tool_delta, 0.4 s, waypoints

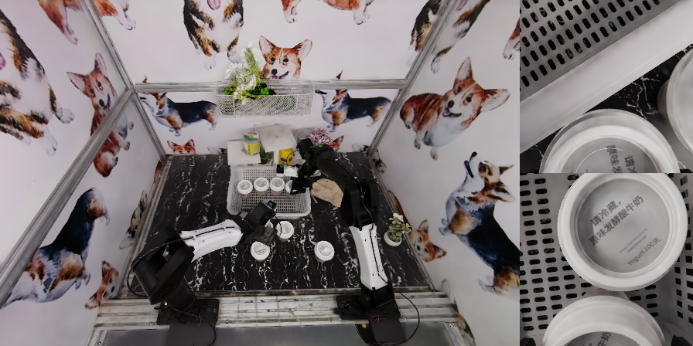R 142 791 586, -36 93 6, 14 -1 99, 77. L 8 811 382, 27 87 42, 83 0 -56, 78. Camera 882, -1 77 64, 100 1 0

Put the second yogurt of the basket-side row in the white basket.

R496489470497487512508 L502503469501507499488
